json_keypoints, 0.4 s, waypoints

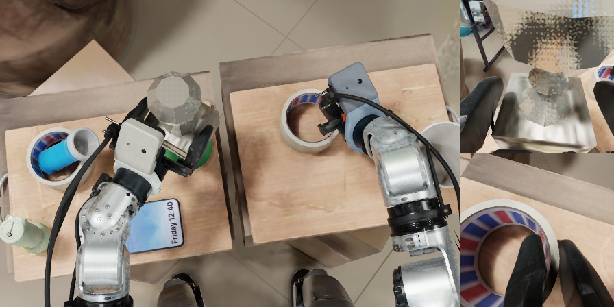R 410 -161 74, 68 22 -70, 31 -95 0, 13. L 391 62 178, 80 -56 -23, -57 -82 0, 75. Camera 150 31 920, 24 -4 -97, -15 -99 0
{"right": {"points": [328.0, -186.9, 157.2, 404.8, -145.0, 73.4, 414.9, -176.1, 73.6]}, "left": {"points": [295.4, 129.2, 205.2, 363.7, 23.1, 177.8, 418.2, 100.9, 177.4]}}

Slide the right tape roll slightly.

{"right": {"points": [327.1, -183.3, 164.5, 405.5, -147.9, 80.3, 411.7, -166.9, 80.4]}, "left": {"points": [263.1, 155.4, 215.1, 331.0, 48.5, 189.4, 386.2, 126.5, 188.4]}}
